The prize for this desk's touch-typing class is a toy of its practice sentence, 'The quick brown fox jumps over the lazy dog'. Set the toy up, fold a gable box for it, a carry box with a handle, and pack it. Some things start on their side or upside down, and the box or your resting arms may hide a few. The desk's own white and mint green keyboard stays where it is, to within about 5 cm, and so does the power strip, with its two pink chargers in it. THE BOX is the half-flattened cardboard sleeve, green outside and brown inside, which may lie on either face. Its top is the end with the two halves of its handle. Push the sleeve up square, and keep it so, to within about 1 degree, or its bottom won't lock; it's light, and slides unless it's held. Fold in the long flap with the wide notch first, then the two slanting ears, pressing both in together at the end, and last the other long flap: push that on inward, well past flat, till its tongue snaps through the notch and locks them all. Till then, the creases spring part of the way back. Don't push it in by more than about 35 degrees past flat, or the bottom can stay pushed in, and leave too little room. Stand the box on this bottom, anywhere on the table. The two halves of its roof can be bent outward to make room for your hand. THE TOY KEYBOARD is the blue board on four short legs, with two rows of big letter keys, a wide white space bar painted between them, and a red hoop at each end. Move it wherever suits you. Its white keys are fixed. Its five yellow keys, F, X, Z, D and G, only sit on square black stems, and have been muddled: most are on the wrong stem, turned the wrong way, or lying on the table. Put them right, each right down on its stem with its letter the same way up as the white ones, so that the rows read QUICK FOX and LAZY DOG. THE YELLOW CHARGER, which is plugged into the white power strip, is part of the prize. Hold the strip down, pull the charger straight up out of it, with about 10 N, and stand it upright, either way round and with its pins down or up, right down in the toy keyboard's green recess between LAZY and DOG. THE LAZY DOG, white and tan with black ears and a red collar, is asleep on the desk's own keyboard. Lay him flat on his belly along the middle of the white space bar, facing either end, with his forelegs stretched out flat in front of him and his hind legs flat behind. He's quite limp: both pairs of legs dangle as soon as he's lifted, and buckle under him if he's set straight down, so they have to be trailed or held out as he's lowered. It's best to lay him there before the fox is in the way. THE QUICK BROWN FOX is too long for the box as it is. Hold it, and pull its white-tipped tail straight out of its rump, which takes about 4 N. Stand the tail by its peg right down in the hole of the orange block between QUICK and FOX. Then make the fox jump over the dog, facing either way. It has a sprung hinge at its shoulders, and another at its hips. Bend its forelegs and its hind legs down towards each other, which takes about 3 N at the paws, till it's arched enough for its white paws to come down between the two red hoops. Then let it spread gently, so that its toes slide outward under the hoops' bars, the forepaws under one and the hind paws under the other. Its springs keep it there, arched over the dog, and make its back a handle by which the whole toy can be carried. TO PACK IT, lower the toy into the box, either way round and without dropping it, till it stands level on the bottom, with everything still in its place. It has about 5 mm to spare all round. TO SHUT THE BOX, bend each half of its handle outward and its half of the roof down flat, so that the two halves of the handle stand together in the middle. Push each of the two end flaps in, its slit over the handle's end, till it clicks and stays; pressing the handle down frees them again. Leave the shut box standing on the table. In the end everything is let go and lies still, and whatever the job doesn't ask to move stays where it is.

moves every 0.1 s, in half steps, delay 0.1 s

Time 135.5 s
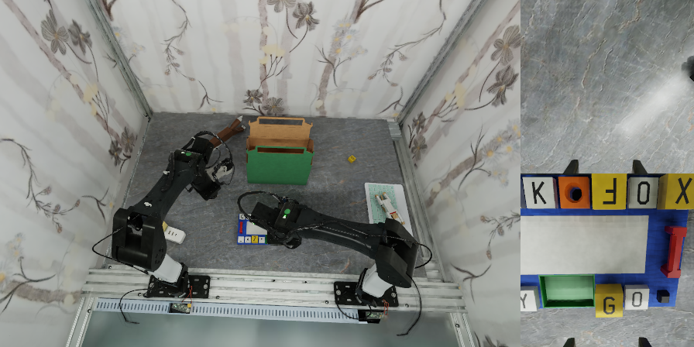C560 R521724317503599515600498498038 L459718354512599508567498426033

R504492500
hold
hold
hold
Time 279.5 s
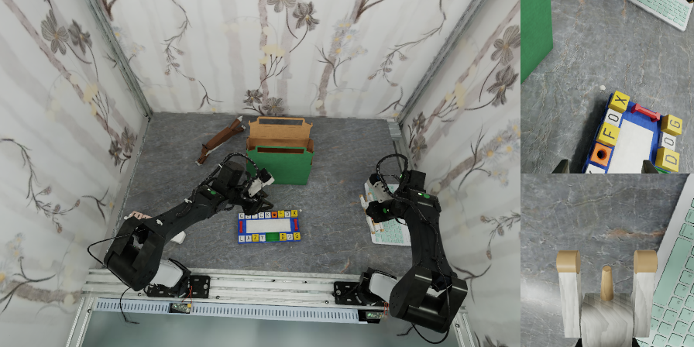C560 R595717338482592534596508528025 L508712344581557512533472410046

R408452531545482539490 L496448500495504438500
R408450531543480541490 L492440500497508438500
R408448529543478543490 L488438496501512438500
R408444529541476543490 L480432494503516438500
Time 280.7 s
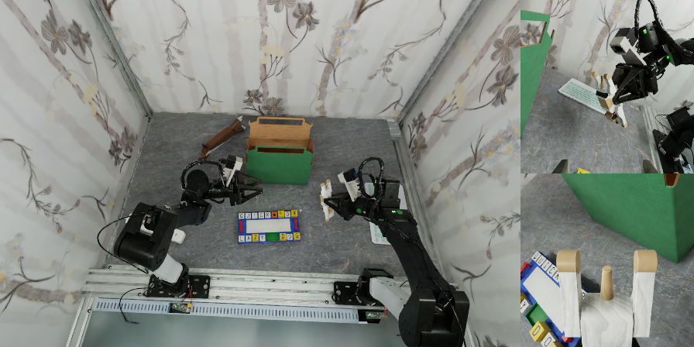C560 R556706345426550545566540563025 L502692348600498505504458409046

R410430517529462544490 L502512494
R410430515527460544490 L502514496
R410428513527460542490 L502514496
R408426511527458540490 L502514496
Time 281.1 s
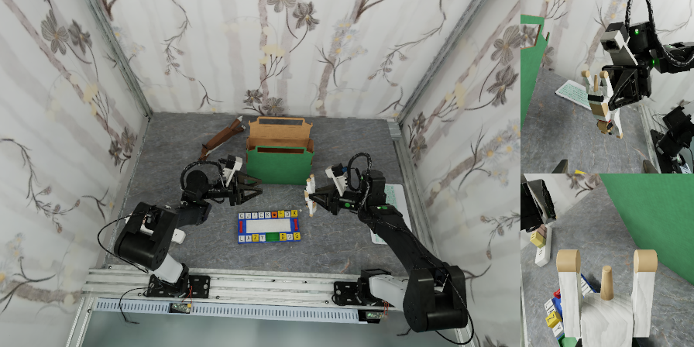C560 R542702348412533534546548575025 L502691348600497504503458409046

R410422507527458538490 L502514496
R438430507526468530490 L502512498
R446422509528472526490 L502510496
R452420511530474524490 L502506496
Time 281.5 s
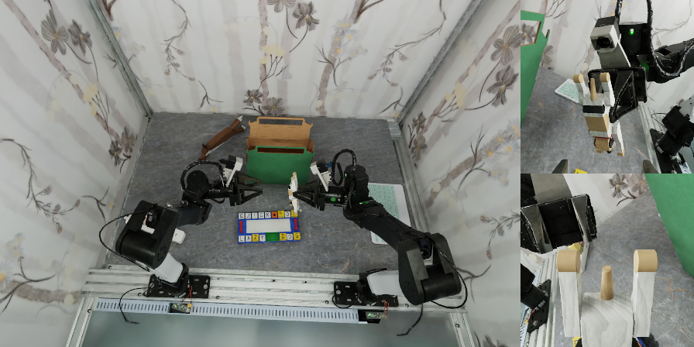C560 R529700349404519518526553581025 L502692348600497504502458409046

R450426509528474522490 L500506496
R454438505524476520490 L502506496
R472448502522482516490 L502506496
R478456502522486514490 L502506496
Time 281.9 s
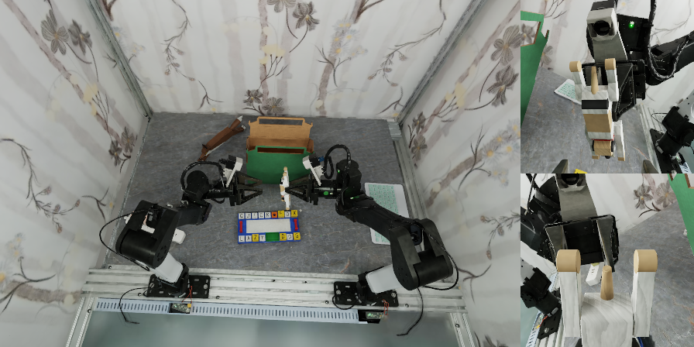C560 R522695350401511509513551585025 L502692348600497503502458409046

R480462502520486512490 L500506496
R478468502520486512490 L500506496
R480472502518488510490 L502506496
R482474502520488510490 L502508496
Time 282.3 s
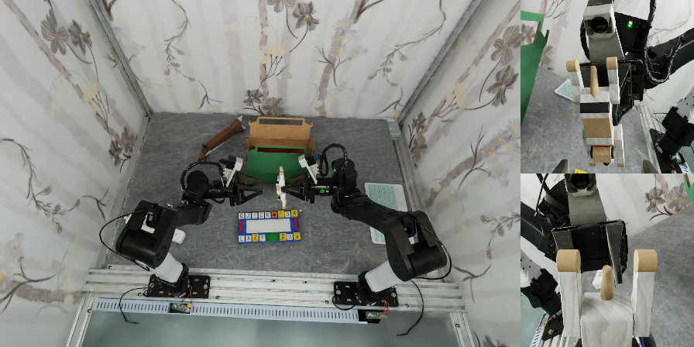C560 R519695350400507504507550586025 L502692348600497503502458409046

R482472502520488510490 L502506496
R482472504520490510490 L500506498
R488470502518492510490 L500506498
R494468502518494508490 L502506496
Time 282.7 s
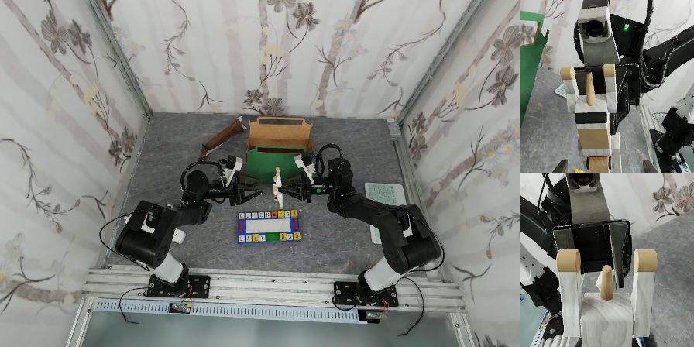C560 R516696351400506500503549587025 L502692348600497503502458409046

R498468502518496508490 L502506496
R498470502516496508490 L502506498
R498472502516496506490 L500506498
R498474502514496506490 L500506498
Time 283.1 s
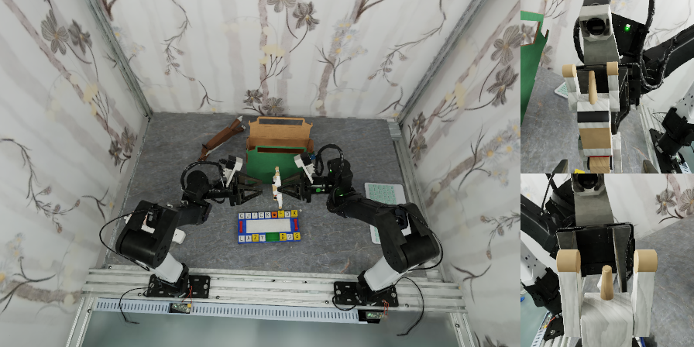C560 R516695351400504499501548588025 L502692348600497503502458409046

R498476502514498506490 L502506496
R498476502514498506490 L502506496
R498476504514498506490 L502506498
R498478502514498504490 L500506498
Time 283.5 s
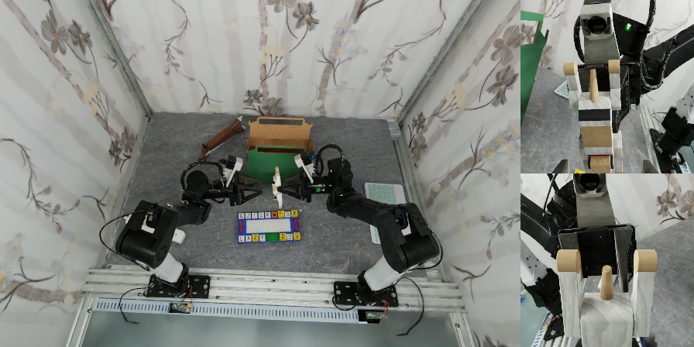C560 R516694350400504499501547588025 L502692347600497503502458409046

R498478502514498504490 L500506498
R498478502514498504490 L502506498
R498478502514498504490 L502506496
R498478502514498504490 L502506496
R498478502514498504490 L500506498
R498478502514498504490 L500506498
R498480502512498504490 L502506496
R498482502510498504490 L502506498
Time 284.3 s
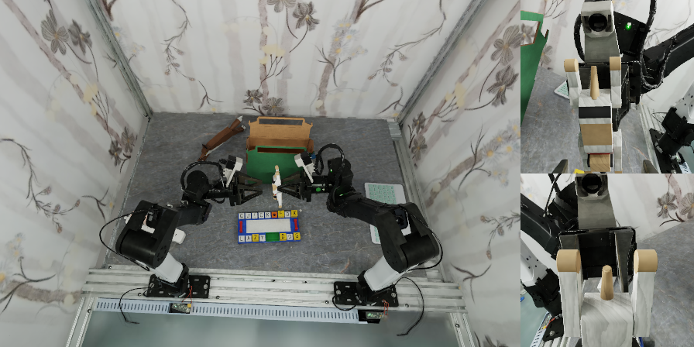C560 R516693351400503499501546589025 L502692347600497503502458409046

R500488500508498502490 L502506498
R500492500506498502490 L500506498
R500494500 L502506498
R500494500 L502506498
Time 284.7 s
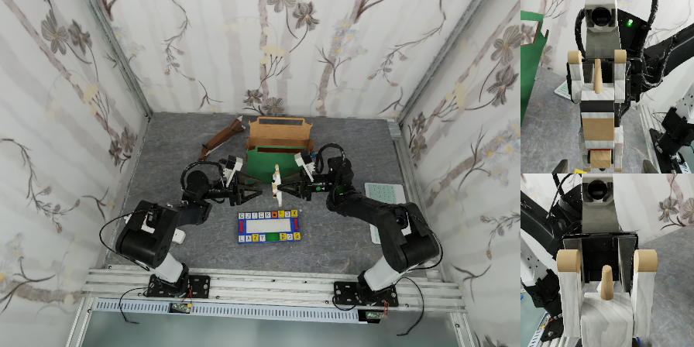C560 R515692351400503498500543590025 L502692347600497503502458409046

R500494500 L502506498
R500494500 L500506498
R500494500 L500506498
R500494500 L520512498
R500494500 L536516497498504500500
R500494500 L534514499
R500496500 L536504503
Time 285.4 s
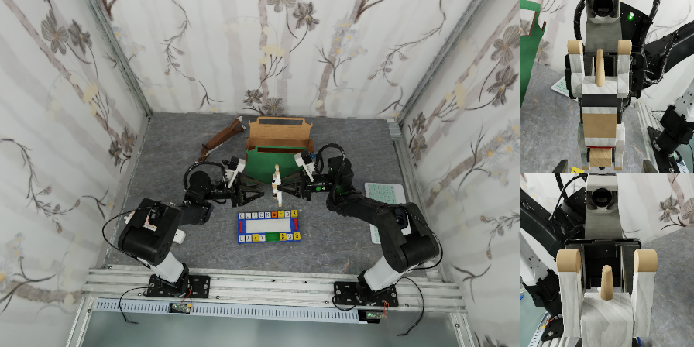C560 R515692351400502498499543590025 L504695347600498501500456410046

L532492510
L534490509
L530494510
L526498512
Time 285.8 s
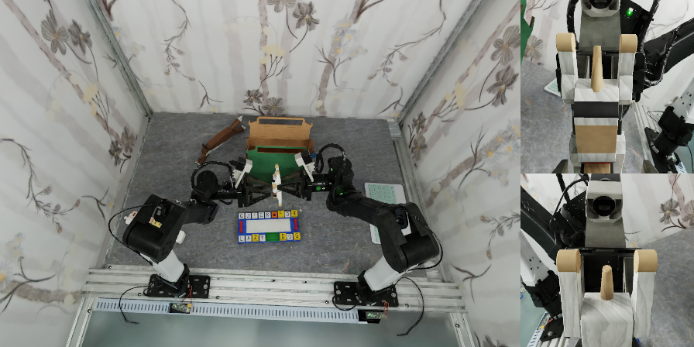C560 R515692351400502498499542591025 L509694346600497499498456410046

L524502512
L524502512
L522502510
L516502510
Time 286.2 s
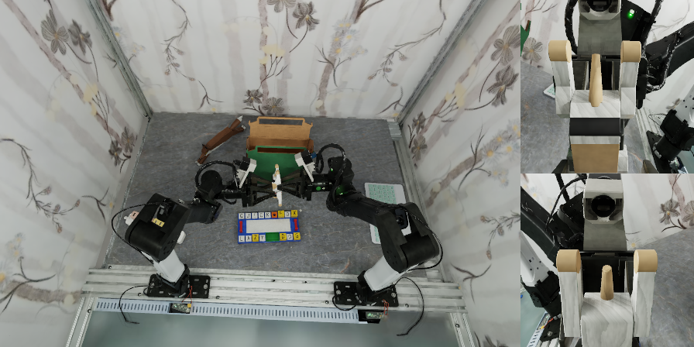C560 R515692351400502498499542591025 L512694347600497500498457410046

L510502510
L506504508
L506502508
L504502506500498502460
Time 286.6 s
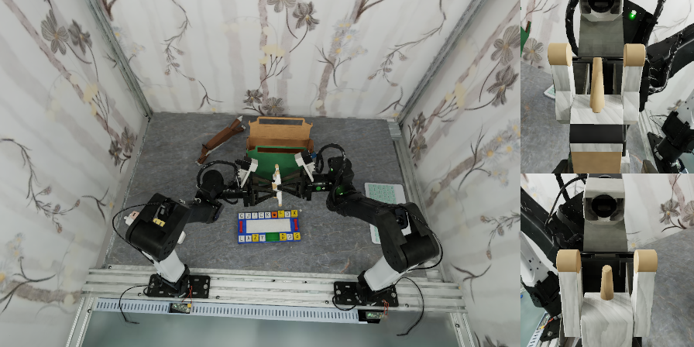C560 R515692351400502498499542591025 L513694347600497500499457410046

L500502506500498502460
L502502506502498502473
L502500504502498502475
L502500502502500502475
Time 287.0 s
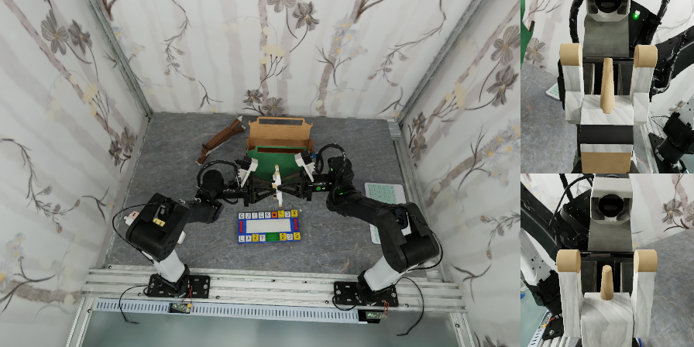C560 R515691350400502497498542591025 L513694347600497501500456410025

L502500502502500502475
hold
hold
hold
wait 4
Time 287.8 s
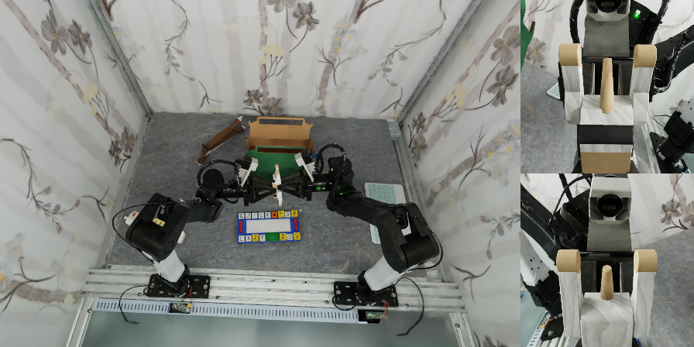C560 R515691351400502497498541591025 L513694348600498501500457410025

hold
R500500500500500500522
R500500498500500500522
R500500498500500500520
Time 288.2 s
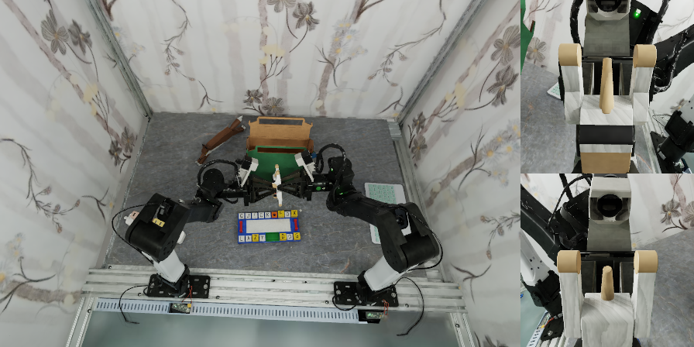C560 R515691351400502497498541591036 L513695348600499501500456410025

L500494500
R530500500 L500492498
R560498501 L500490498
R568498499 L500490498
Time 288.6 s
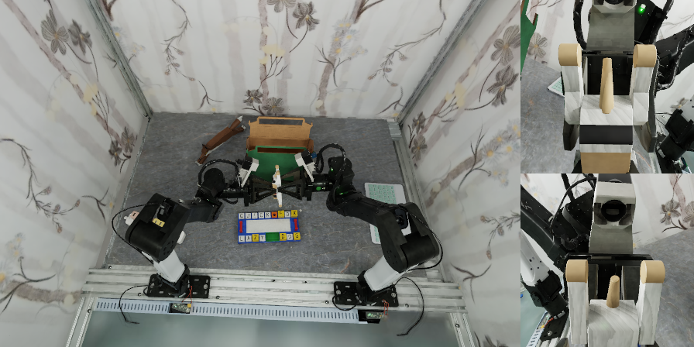C560 R516691351400502498499541591046 L513696348600500501501455411025

R576484491492500490500 L494502490502494508490
R574472479486498480500 L490512482502488522490
R558470477486498480500 L488514480502486522490
R555490451480496482500 L488526480500488528490
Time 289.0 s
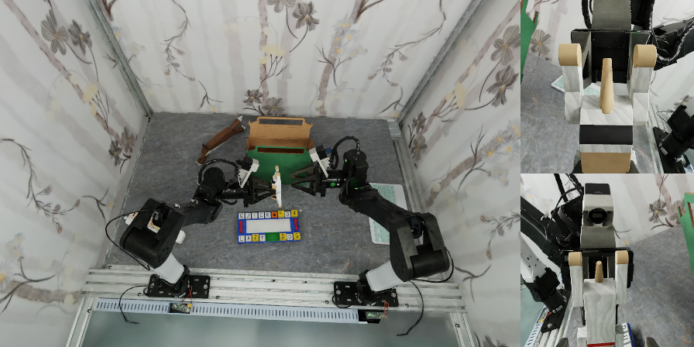C560 R527687354400506502504541591046 L512694346600504503504457410025

R557524423468494482500 L488546486496486532490
R557538403464492485500 L488556488495486536490
R552538389466492491500 L486546486499488538490
R548530379472490496500 L486542486501492538490
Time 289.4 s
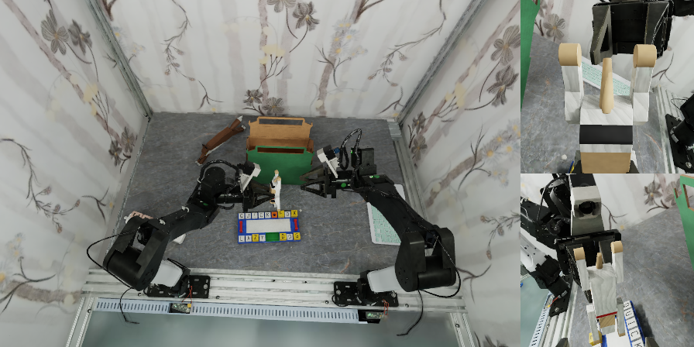C560 R534688349401516501509547588046 L511697343598518509515459410025

R542524379476490500500 L488534490503494538490
R525508412482492506500 L488530488505496542490
R513496442488496508500 L486530486507498546490
R505492466490498508500 L482532482509500550490
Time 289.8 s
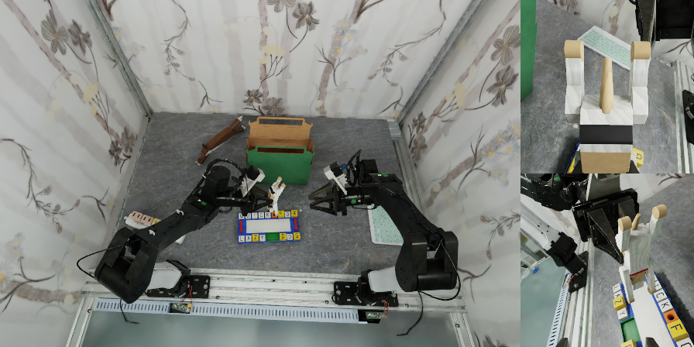C560 R540693336402520496508553584046 L509702341593536511525464410025

R504490478490500508500 L480534482509502552490
R504490482490502508500 L478536480507506554490
R504490486490502508500 L476534480507508554490
R504490488490502508500 L476534482507512554490
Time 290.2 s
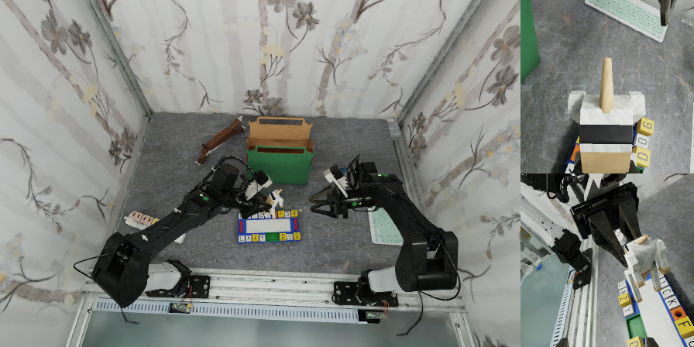C560 R540693334402520495506553584046 L508704338582557511530475408025

R504490488490502508500 L476540482507514554490
R504490488490502508500 L476544482503516556490
R504490490490502508500 L476544482503518554490
R504490490490504508500 L476538482503520552490
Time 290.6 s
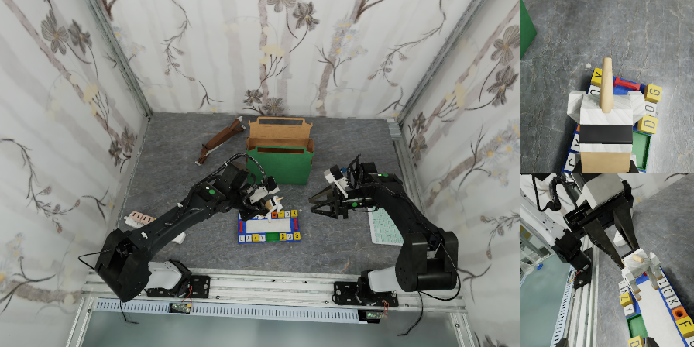C560 R540693333402520494506553585046 L506707335566575508526487404025

R504490492490504508500 L476536482503522552490
R504490492490504508500 L476534482501526550490
R504492492490502508500 L476534484501526550490
R504492492492502508500 L476536486499522540490
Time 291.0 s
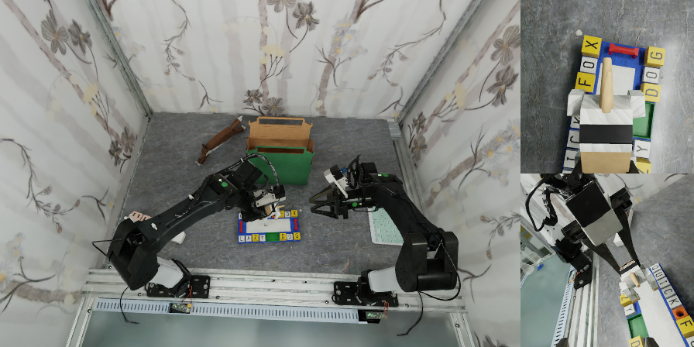C560 R540693333402520494506553584046 L505710333547588503516494401025

R504492492492502508500 L478534488498516530490
R504492492490504508500 L482532490498510522490
R504490492488504508500 L488528494498508518490
R504492492488504508500 L494528496498506514490
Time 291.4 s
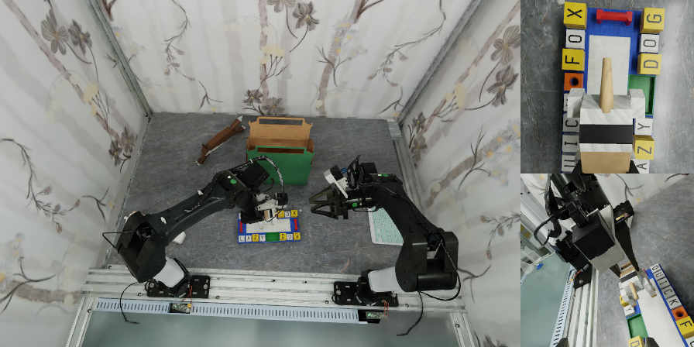C560 R540692333402520494506553585046 L502714331534594499507496400025

R504492492490504508500 L496526498498506514490
R504492492490504508500 L498520500498504510490
R504492492490504508500 L500514500498502506490
R504492492490504508500 L502508502
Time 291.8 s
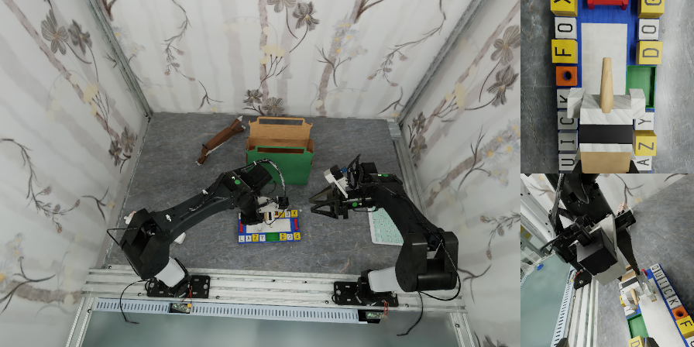C560 R540693333402520494506553584046 L501717331529596498504497400025

R504492490490502508500 L502506502
R504492490492502508500 L502506500
R504490490492502508500 L502506502
R504492492490504508500 L502506502
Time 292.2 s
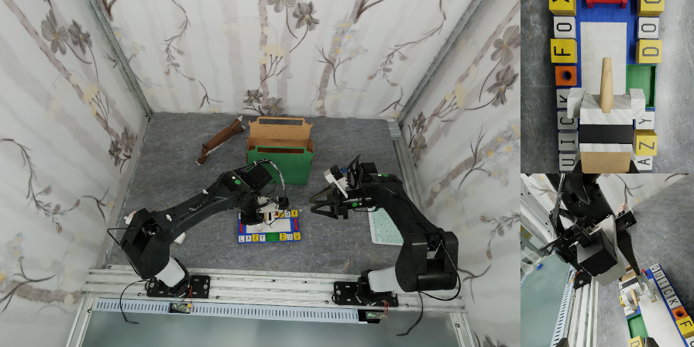C560 R540692333402520494506553585046 L501717331529596498503497400025

R504492492490504508500 L502506500
R504492492490504508500 L502506500
R504492490490502508500 L502506502
R504492490490502508500 L502506502
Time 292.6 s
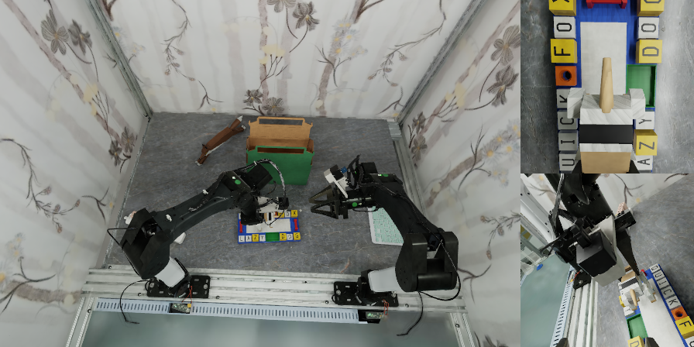C560 R540693333402520495506553585046 L501717331529596498503497400025

R504492490490502508500 L502506502
R504492492490504508500 L502506500
R504492492488504508500 L502506500
R504492492488504508500 L502506500
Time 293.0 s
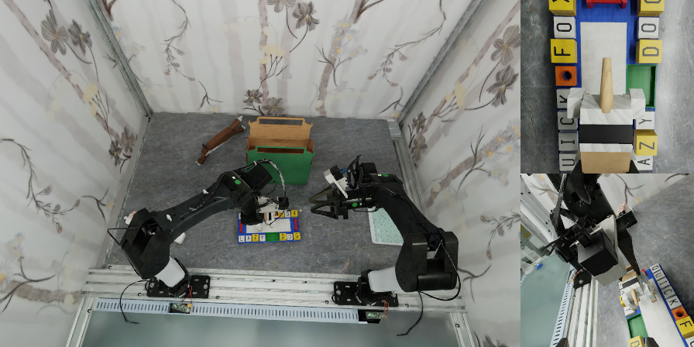C560 R540692333402520494506553585046 L501717331529596498503497400025

R504492492490504508500 L502506500
R504492492490504508500 L502506500
R504492492490504508500 L502506500
R504492490490502508500
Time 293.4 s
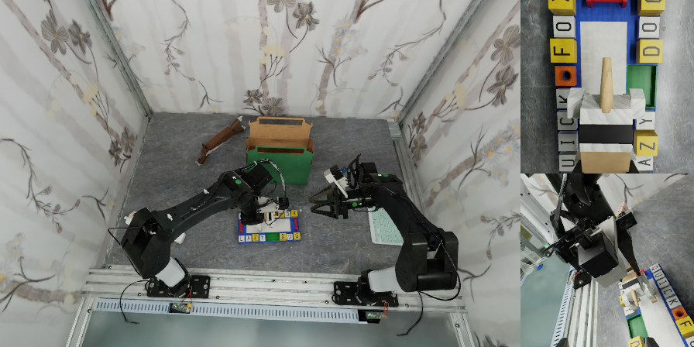C560 R540693333402520495506553584046 L501717331529596498503497400025

R504492490490502508500
R504492490490502508500
R504492492490504508500
R504492492490504508500
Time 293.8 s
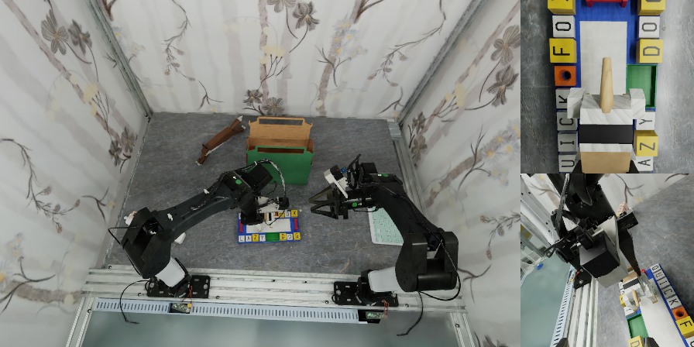C560 R540692333402520494506553585046 L501717331528596497503497400025

R504492492490504508500
R504492492490504508500
R504492490490502508500
R504492490490502508500 L516506500500498502490
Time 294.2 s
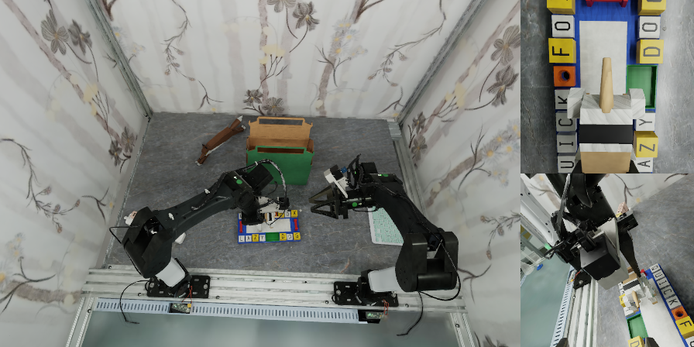C560 R540693333402520495506553585046 L501718331528596497503496400025

R504492490490502508500 L532514500
R504490492490504508500 L544522499500500504490
R504490492490504508500 L548524503
R504492492490504508500 L548524507504498504490
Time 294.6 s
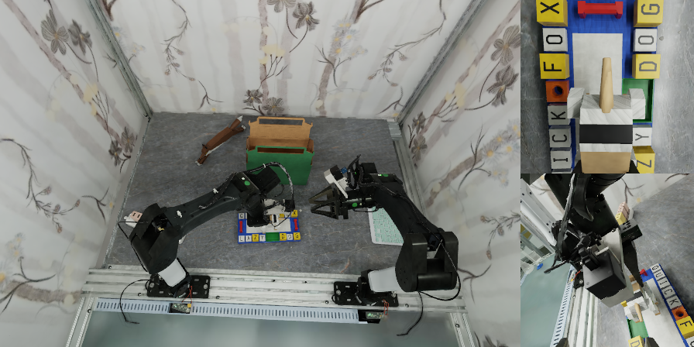C560 R540692333402520494506553585046 L506719330526596496503495400025

R504492492490504508500 L544530507502496506490
R504492492490504508500 L542532507502496508490
R504492492490504508500 L542528505502496506490
R504492490490502508500 L532514508
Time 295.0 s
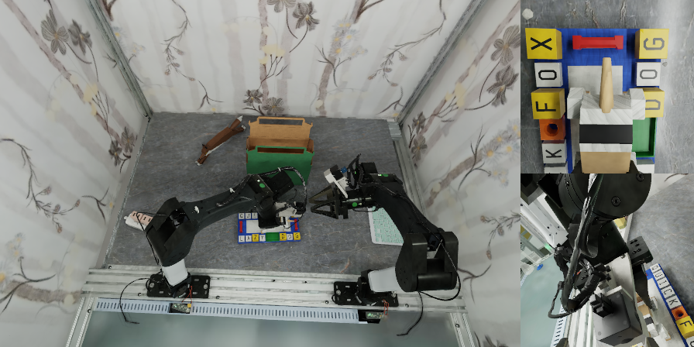C560 R540693333402520495506553584046 L514724330523597496503495400025

R504492490490502508500 L518504508
R504492490490502508500 L506500508
R504492492490504508500 L504498508
R504492492490504508500 L504500508
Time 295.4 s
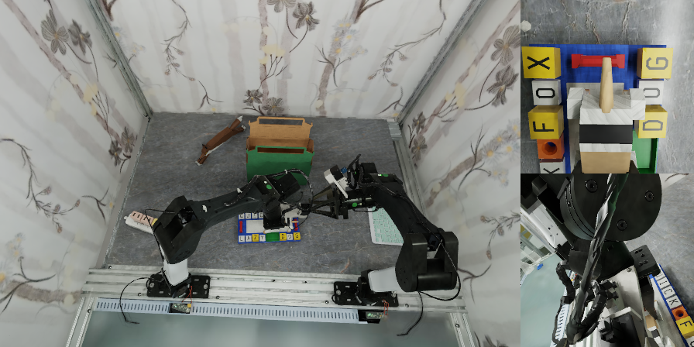C560 R540692333402520494506553585046 L517725330522598497503496400025

R504492492490504508500 L504500506
R504492492490504508500 L492502506
R504492490490502508500 L480504506
R504492490490502508500 L470508504502500504490
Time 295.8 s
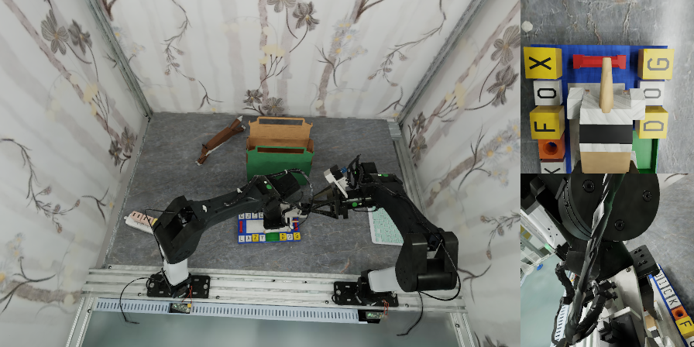C560 R540693333402520495506553584046 L517725330522598497504496400025

R504492490490502508500 L462512501502502512490
R504492492490504508500 L456510503502500516490
R504492492490504508500 L448512503502500522490
R504492492490504508500 L440516503500500528490
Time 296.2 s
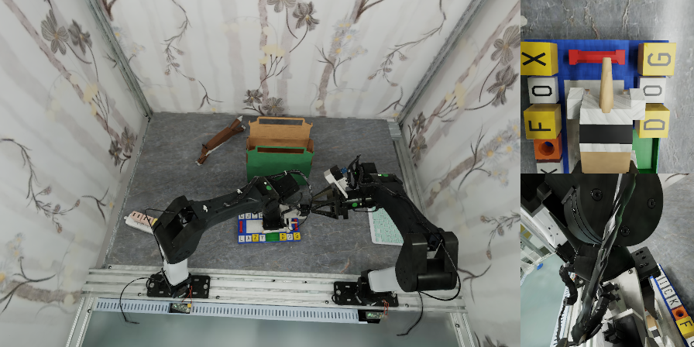C560 R540692333402520494506553585046 L516727330521598497503496400025

R504492492490504508500 L434520503500500532490
R504492492490504508500 L438522503500500530490
R504492490490502508500 L448528503500500532490
R504492490490502508500 L460532503499500534490
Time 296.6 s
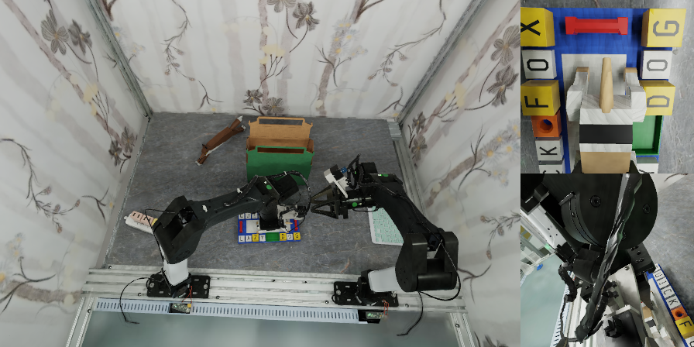C560 R540693333402520495506553585046 L511727330511599498504497400025

R504492490490502508500 L472528502498500530490
R504492492490504508500 L482518502498500526490
R504492492490504508500 L488514498498500524490
R504492492490504508500 L492516496498500524490
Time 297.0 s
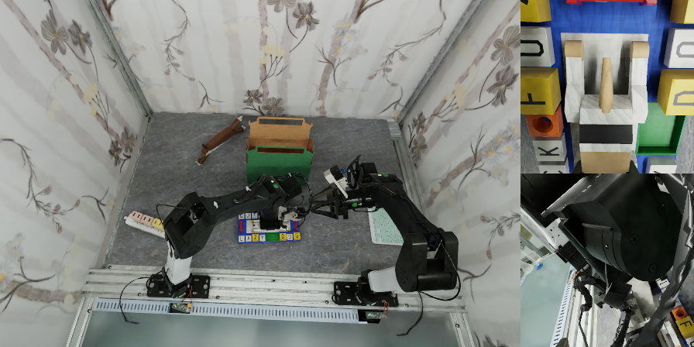C560 R540692333402520494506553585046 L509731331499600498504498400025

R504492492490504508500 L488514494498500520490
R504492490490504508500 L484510494498500516490
R504492490490502508500 L484508494498500510490
R504492490490502508500 L484508494496498508490
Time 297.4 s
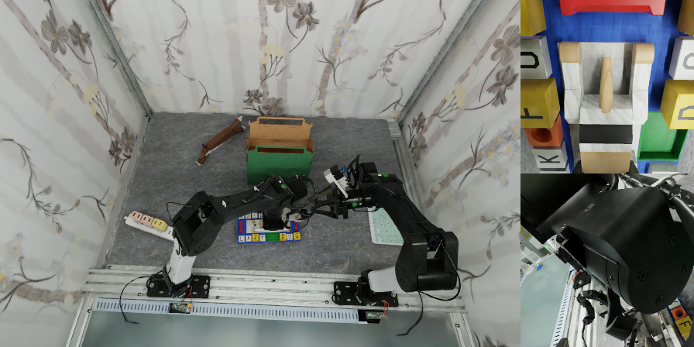C560 R540692333402520495506553585046 L510732331492600499504499400025

R504492490490502508500 L484508494496498508490
R504492492490504508500 L484508494496500508490
R504492492488504508500 L484508494496500508490
R504492492490504508500 L484508494496500508490
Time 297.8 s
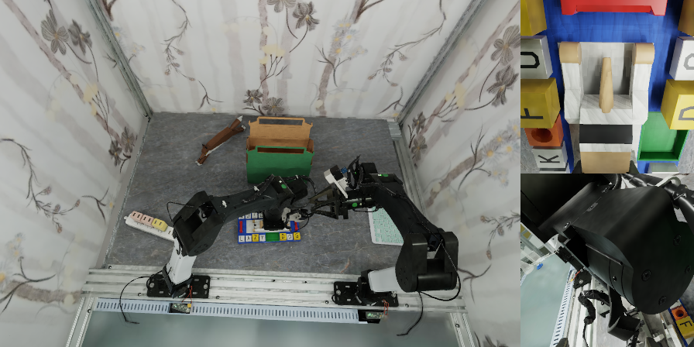C560 R540692333402520494506553585046 L510732331492600499504499400025

R504492492490504508500 L484508494496500508490
R504492492490504508500 L484508494496500508490
R504492490490502508500 L484508494496500508490
R504492490490502508500 L484508494496500508490
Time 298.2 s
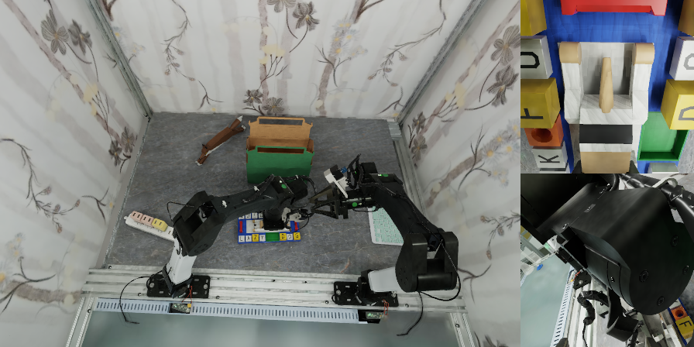C560 R540692333402520495506553584046 L510732331492600498504499400025

R504492490490502508500 L484508494496500508490
R504492492490504508500 L484508494496500506490
R504492492490504508500 L486508492496500506490
R504492492490504508500 L486508492496500506490
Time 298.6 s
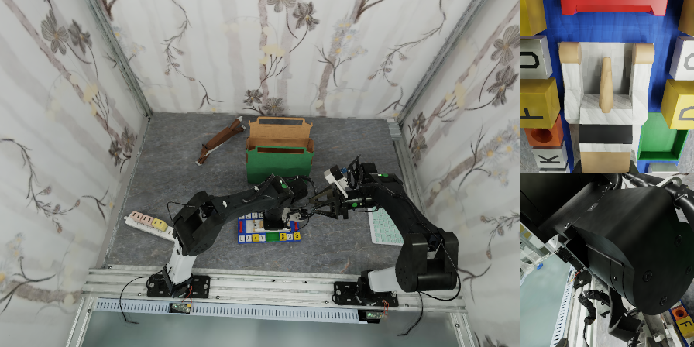C560 R540692333402520494506553585046 L510732331492600498504499400025

R504492492490504508500 L486508492496500506490
R504492492490502508500 L486508492496500506490
R504492490490502508500 L486508492496500506490
R504492490490502508500 L486508492496500506490
